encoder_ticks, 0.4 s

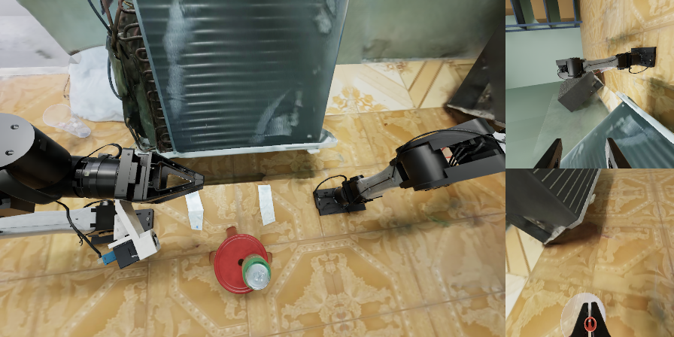R joints -86 79 64 -16 -12 3, 66 -814 249, 27 -82 -51, -96 -22 -16, 5. L joints -84 54 68 -26 12 98, 2 66 404, -10 -98 -20, 12 19 -98, 42. Camera -82 7 696, 32 -11 -94, -12 -99 7
1073,2950,2774,1865,1914,2083,5,1098,2662,2822,1755,2183,3162,42

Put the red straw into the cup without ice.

1072,2951,2645,2018,1908,2080,0,1098,2662,2822,1755,2183,3162,42
